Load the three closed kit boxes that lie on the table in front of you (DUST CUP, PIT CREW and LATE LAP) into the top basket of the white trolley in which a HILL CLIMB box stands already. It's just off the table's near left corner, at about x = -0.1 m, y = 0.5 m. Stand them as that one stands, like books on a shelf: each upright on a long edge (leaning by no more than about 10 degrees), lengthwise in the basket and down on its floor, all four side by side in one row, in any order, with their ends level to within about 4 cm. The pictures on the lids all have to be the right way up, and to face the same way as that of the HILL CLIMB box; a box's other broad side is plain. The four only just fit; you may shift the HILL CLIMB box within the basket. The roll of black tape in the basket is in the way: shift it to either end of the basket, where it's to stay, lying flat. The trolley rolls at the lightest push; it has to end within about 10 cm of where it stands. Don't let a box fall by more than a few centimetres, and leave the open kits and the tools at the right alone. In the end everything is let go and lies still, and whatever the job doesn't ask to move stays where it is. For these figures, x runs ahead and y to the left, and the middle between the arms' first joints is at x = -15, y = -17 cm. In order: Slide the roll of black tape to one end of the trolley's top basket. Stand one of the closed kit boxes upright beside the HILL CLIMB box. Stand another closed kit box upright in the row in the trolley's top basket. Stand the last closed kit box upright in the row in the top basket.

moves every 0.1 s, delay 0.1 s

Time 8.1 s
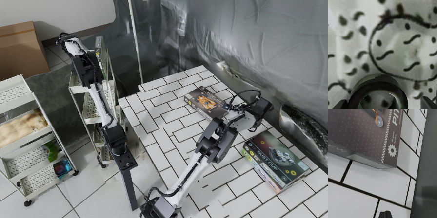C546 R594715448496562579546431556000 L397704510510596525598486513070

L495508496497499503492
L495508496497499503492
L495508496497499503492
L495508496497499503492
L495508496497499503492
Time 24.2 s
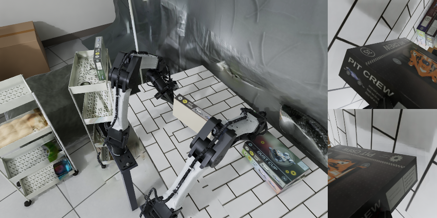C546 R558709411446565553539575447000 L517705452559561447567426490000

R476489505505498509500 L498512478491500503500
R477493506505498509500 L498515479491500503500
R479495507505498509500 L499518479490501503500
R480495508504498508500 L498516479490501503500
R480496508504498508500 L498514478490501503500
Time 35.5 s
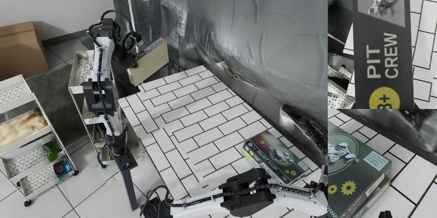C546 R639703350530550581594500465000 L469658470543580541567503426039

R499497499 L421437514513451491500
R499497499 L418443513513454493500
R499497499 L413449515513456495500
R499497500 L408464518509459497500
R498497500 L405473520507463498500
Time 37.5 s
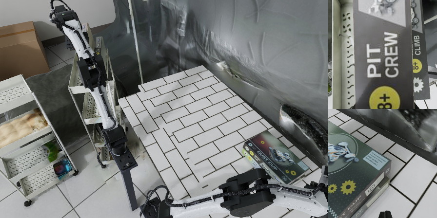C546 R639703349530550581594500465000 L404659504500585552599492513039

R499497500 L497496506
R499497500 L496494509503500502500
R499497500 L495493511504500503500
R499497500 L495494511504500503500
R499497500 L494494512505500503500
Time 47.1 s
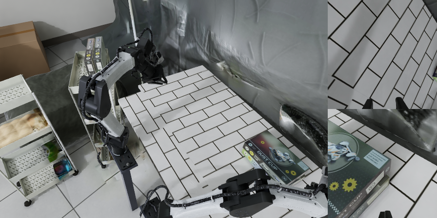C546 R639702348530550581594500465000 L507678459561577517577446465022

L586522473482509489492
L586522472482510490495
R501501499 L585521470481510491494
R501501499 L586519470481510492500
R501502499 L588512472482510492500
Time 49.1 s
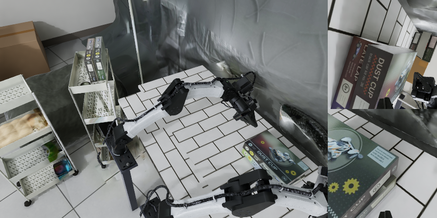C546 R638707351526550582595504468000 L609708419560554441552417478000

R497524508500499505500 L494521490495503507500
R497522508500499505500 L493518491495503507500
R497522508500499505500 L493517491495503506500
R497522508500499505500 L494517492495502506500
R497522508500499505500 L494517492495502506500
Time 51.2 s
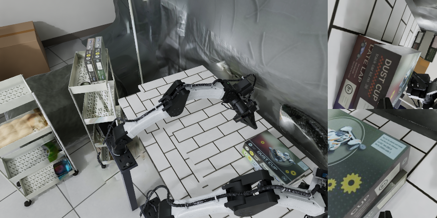C546 R636714354521552583595510469000 L609710418558554440554418478000

R502503500 L493517492495502506500
R501503500 L493518492495503506500
R501502500 L494517492495503506500
L494517492496502506500
L494517492496502506500
L493518492496503506500
R500503502 L492524489495503508500
R500505503500499500500 L490530486494503510500
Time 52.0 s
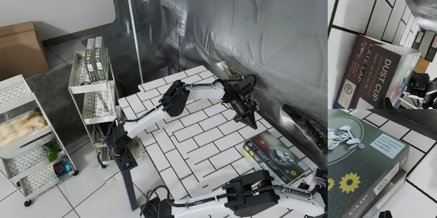C546 R637715354522552583595510469000 L609710418558554440554418478000

R498507509500498501500 L489538478494505512500
R498507514500497501500 L487546470493506515500
R494503520501495501500 L487544462492508514500
R491499525502494501500 L488533458492509511500
R489495524503494502500 L491518462492509506500
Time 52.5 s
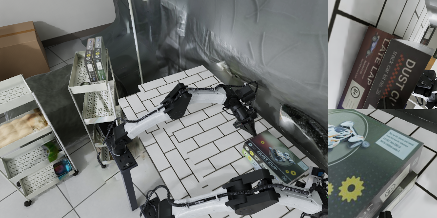C546 R635718357518552583595512472000 L608716412553556437557421478000

R486493524505493503500 L492511463492509504500
R485484525505493501500 L490503465493510502500
R484476526506492499500 L489494466493510500500
R480457529506491494500 L486476469495512496500
R477439531506490489500 L483457472497513491500
R465427538506487480500 L475446481502516485500
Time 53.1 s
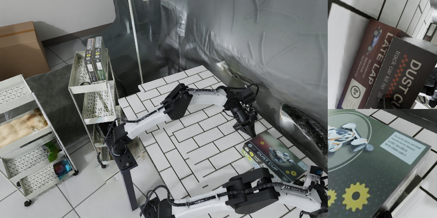C546 R634718359517552584595512473000 L607717409551557436557421476000

R455419546506485472500 L470438491506517479500
R441422555505482464500 L462439504511520473500
R435430562504480457500 L457446512515522469500
R432440564504479454500 L454456515518524467500
R433445563503479452500 L455463513519525465500
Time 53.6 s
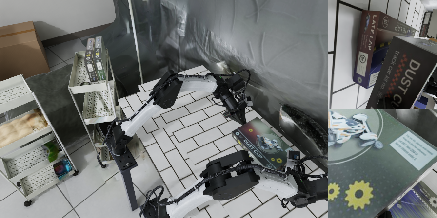C546 R616705368523549584597486482000 L593704421556558441540419457000

R436447560502480449500 L457467510520526464500
R437447558502481446500 L457470509520526463500
R438447557502481444500 L458470508520527462500
R439447556502482442500 L457471507519527461500
R441448554501484442500 L458472506518526461500
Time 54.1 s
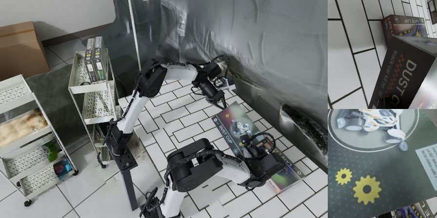C546 R590701385528544585583444501000 L575700440566558452506433426000

R441449552501486442500 L457475505517526461500
R443448551501489442500 L457477505516524462500
R445449550502491442500 L458480505515523462500
R448448549504493444500 L457482505513522463500
R451447547506495445500 L458483505512522464500
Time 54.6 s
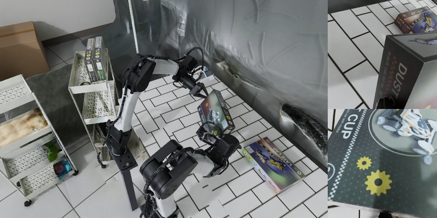C546 R565702401532540586548415522000 L559700457577550460478462410000

R455445545508499451500 L459486505508520469500
R459443544511504457500 L458495506503518475500
R468443540514507464500 L463502505497515481500
R475447536516510470500 L465507503492512486500
R494454523517511478500 L475511489487509491500
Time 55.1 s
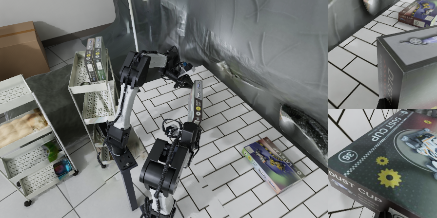C546 R536705419535536586502407538000 L542699475585535460456505411000

R507456516518510483500 L484511481484506495500
R517464511519510488500 L492519475482504498500
R515472512520507490500 L496529475480503501500
R511478513520504491500 L496539476477502503500
R508478514519503492500 L496545477477501504500
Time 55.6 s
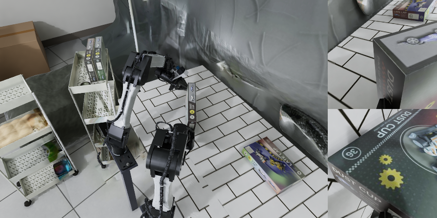C546 R535713421544535583494409541000 L537704477585530457451513414000

R506481511515502493500 L496542473478502506500
R505486508511502495500 L497537469478503507500
R503486507509501496500 L499528467478504508500
R502487506507500496500 L499526466479504509500
R504491503504502497500 L498526470480503508500
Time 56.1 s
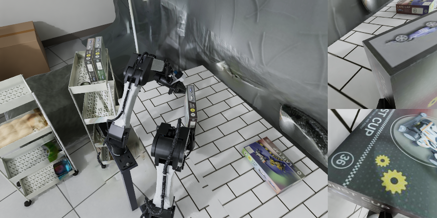C546 R537715422547526584492406533000 L536712479586527458453514413000

R506494500502503497500 L497526474482503508500
R509498493500505497500 L496525482485502508500
R511502486498506498500 L495524490487502508500
R511501480498506498500 L495521499490502508500
R511497476500505498500 L494516508492501508500
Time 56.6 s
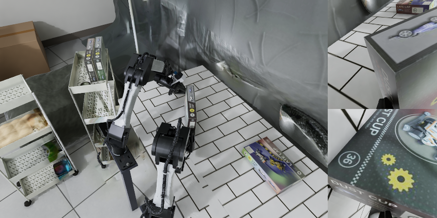C546 R536717420547527584492407535000 L536714480586527457453514413000

R511491483502504497500 L494509505492501506500
R511482491505504496500 L493505499491500505500
R509474501507503495500 L492508493488500505500
R508473502508503495500 L491511492487499506500
R508473502508502495500 L492510493487499505500
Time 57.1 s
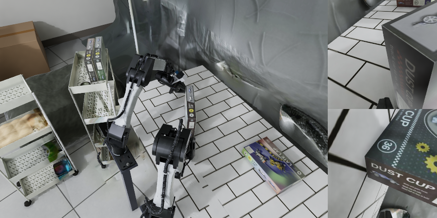C546 R537722414549533581495409541000 L537714483585530457451517415000

R508473503508503496500 L492510493488499505500
R508473502508503496500 L492510493488499505500
R508473502508503496500 L492510493488499505500
R508473502508503496500 L492510493487499505500
R508473502508503496500 L492510493487499505500
R508473502508503496500 L493509493487499505500
R508476502507503496500 L493509493488499504500
R507484501505502497500 L493509493488499504500
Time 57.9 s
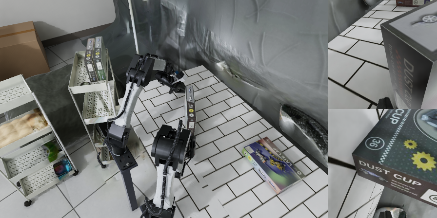C546 R537719415549530582493408538000 L537714482585530456450516415000

R505491501503502497500 L493509493488499504500
R504493501502501498500 L493510493488499504500
R503493501502501498500 L493509493488499504500
R503494501502501498500 L493508494488499504500
R503494501502501498500 L493506494489499504500
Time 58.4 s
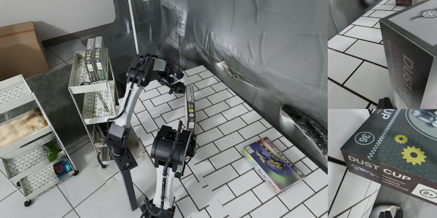C546 R538717415550528582493407536000 L537715482585530456450515415000

R503494501502501499500 L493506495489499504500
R503494501503501499500 L494505495490499503500
R503494501503502499500 L494505496490499503500
R503494501503501499500 L494504496490499503500
R503494501 L494504496490499503500
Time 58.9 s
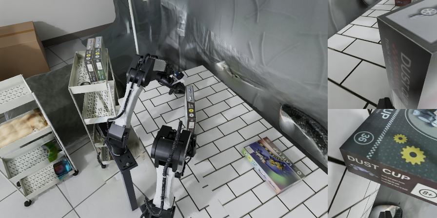C546 R538717415550528582492407536000 L537716482584530456450514414000

R503495501 L494504496491499503500
R503495501 L494503497491499503500
R503495501 L494503497491499503500
R503495501 L494503497491499503500
R502495501 L494504497491498503500
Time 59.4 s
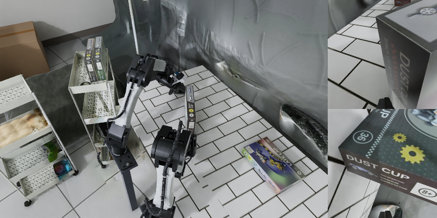C546 R538717415550528582492407536000 L537716482584530455450513415000

R502496501 L494504496491498503500
R501497501 L495504496491499503500
R501498501 L495504496491499503500
L495503496491499503500
L496502496492499503500
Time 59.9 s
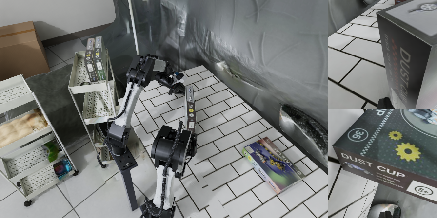C546 R539716415550526582492407535000 L537716482584530455450512414000

L496501496492499502500
L496501496493499502500
L496501497493499502500
L496501497493499502500
L496501497493499502500
L496501497493499502500
L496501497493499502500
L496500497493499502500
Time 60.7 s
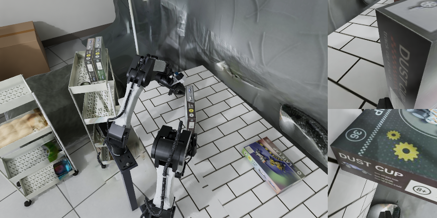C546 R539715415550526583492406534000 L536717482584530455450511414000

L497499497495499501500
L499498498496499501500
L500498498
L500498498
R500496498 L500494502
R501492497 L500489505
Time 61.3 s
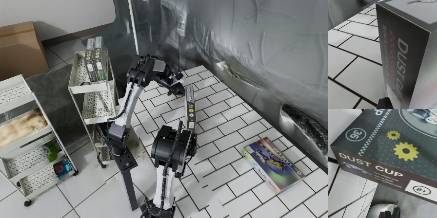C546 R539715415550526583492406534000 L535717481584530454450507413000

R503482492499501500500 L498479513
R504474487498501501500 L495472518497498502500
R517479478495502508500 L486467517492493509500
R528492471490502514500 L477465513486489516500
R546512464485503526500 L467464505480482526507
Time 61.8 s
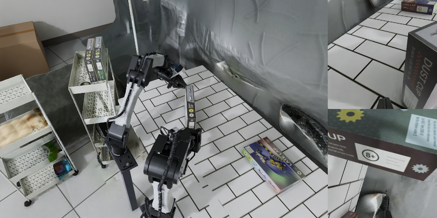C546 R545702411555519581492404528000 L534710489585531457454504411000

R552522463485502535500 L463452501479477532507
R555528463488502544500 L464443490479473537512
R550532463492501549500 L469446484479470539509
R544532464497501552500 L477459474478468541515
R541536464501502554500 L482470467477465542511
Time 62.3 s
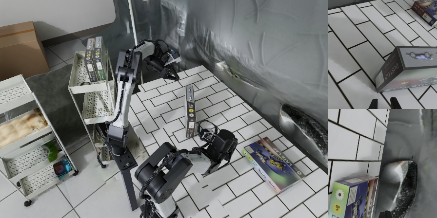C546 R578698394558541570527409531000 L521693487579553470486467407015

R538535462506503555500 L491476456481463543517
R537530462511505554500 L500476446484462543512
R535525461515506552500 L508477436492460542519
R534521462519508550500 L509480433498456540513
R532519461522509549500 L509487429505451536521
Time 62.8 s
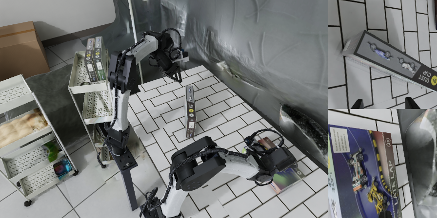C546 R609702375545559568570430515000 L523682467553582481541455421043

R531517460524510547500 L509490431512447532514
R530515458526510545500 L510496436519442524519
R529514458528510544500 L511499442526439518512
R521516465527509540500 L508507454530438511510
R513518473526507536500 L509511462533439507500
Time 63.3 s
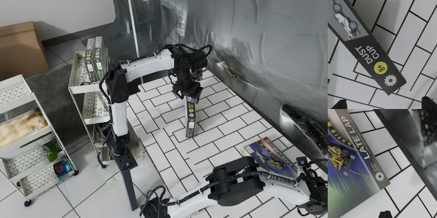C546 R634703354539556574589455487000 L532681434523597503580483443072

R496523490521503531500 L507519483530448503500
R488525501517500525500 L507523501527458500500
R481524511513498521500 L502519519521471496500
R481520513510497517500 L499517528516482494500
R482516512509498514500 L499515524512490495500
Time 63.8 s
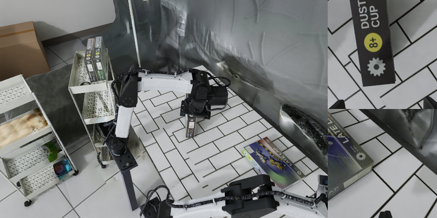C546 R643709343536550579593477472000 L535692421499594535599505489076

R483513512508498513500 L504510522510494493500
R483514511508497513500 L507501517509496492500
R484512511507497512500 L507497513509498493500
R484512511507497512500 L505494512508498494500
R484512511507497512500 L504494511508498494500
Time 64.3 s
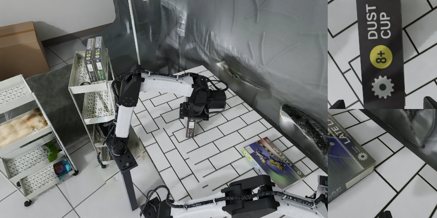C546 R642710343535549580594479471000 L534697424497593537600505494076

R484512511507497512500 L503494511508498495500
R484512511507497512500 L503494511508498495500
R484512511507497512500 L502494511508498495500
R484512511507497512500 L502494511508498495500
R485512510506497511500 L502494511508498495500
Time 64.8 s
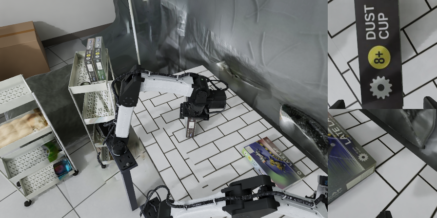C546 R642710343534548580594480472000 L534697424498593537600505494076

R487510508504498510500 L502494511508498496500
R490506506503499507500 L502494511508498496500
R492502505502499505500 L502493510507499496500
R493501505501499504500 L501494509506499496500
R493502505501499504500 L501494508506499496500
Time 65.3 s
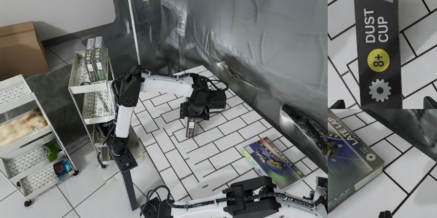C546 R640712344531547583595487472000 L535697425498592538600504495076

R493502505501499504500 L501494508506499496500
R493502504501499504500 L501493508506499496500
R494502504501499504500 L501493508506499496500
R494502504501499504500 L500492508506499497500
R494502504501499504500 L500492508506499497500
R494502504501499504500 L500492508506499497500
R494502504501499504500 L500492508506499497500
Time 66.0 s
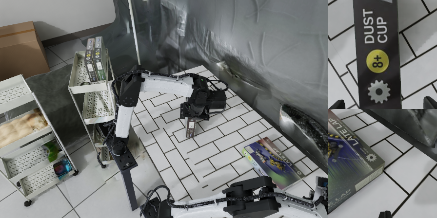C546 R640712345530547583595487472000 L535698425499592539600504495076

R495502504500499503500 L500492507506499497500
R496501503 L500493506505499497500
R496501503 L500494504503500497500
R497501503 L500495503502500497500
R497501502 L500495502502500497500
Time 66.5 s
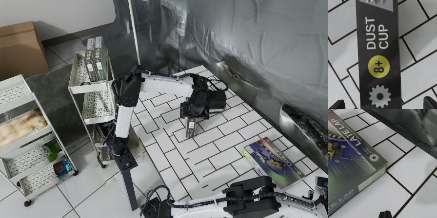C546 R639712345529547583596489473000 L535697426498591542600504496076

R497501502 L501494502502500497500
R497501502 L501494502502500497500
R497501502 L501494502502500497500
R497501502 L501494502501500497500
R498500502 L500494501501500497500
R499500502 L501494501501500497500
L501494502501500497500
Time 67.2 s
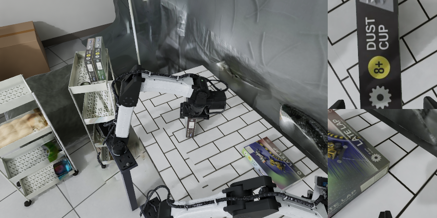C546 R639713345528548583596491473000 L535697426498591542600504496076

L501494502501500497500
L501494501501500497500
L501494502501500497500
L500497506501500497500
L498500510501499497500
L498507514501499497500
L498510516501500497500
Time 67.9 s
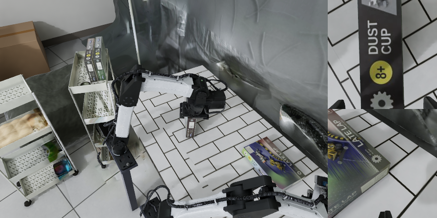C546 R639712346528548583596490473000 L534699428498591542600504497076

L501510513501502496500
L504507510501503496500
L506501505502503495494
L506496502501503495494
L505494501501502496488
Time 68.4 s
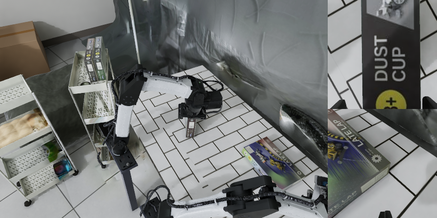C546 R639712346528548583596491473000 L533704432497591542600504498072

L503493501501502497488
L503493501501502497488
L503493501501502497488
L503493501501502497488
L502493501501502497488
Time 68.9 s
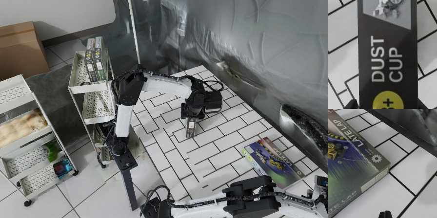C546 R639712346528548583596490473000 L533704432498591542600503498049

L502493501501502497488
L501494501501501498488
L501495501501501498488
L500495501501501498488
L500495501501501498494
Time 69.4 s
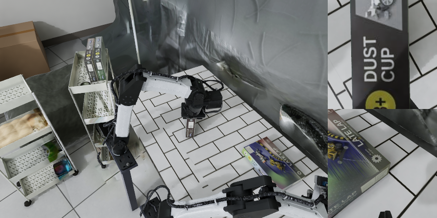C546 R639712346528548583596490473000 L534704432499591542600502497037

L500495501501501498488
L501495501501501498494
L501495501501501498494
L502489501501501498494
L503484502502501497504
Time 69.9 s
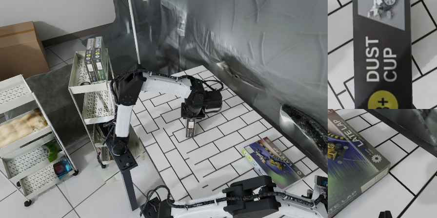C546 R639712346528548583596490473000 L534704432499591543600502497034

L504470503503500496500
L506456505503500495500
L496444514505500494500
L484440522506499495500
L458443535508500498500
L444443544509501499500
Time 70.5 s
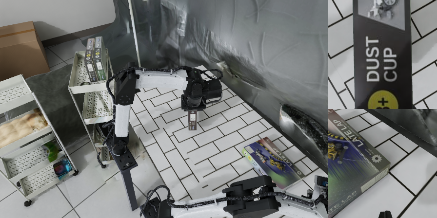C546 R639712346528548583596490473000 L533691436505590544600496498034

L434444550510503500500
L429449550511505502500
L429454546511506505500
L431455542510507506500
L433454538510505505500
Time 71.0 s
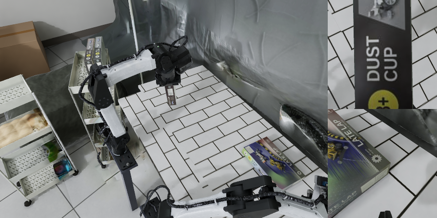C546 R639712346528548583596490473000 L506670455506585553600491502034

L434451534510504503500
L436446529510502501500
L437440526512501499500
L436440522512498499500
L436442518512496499500
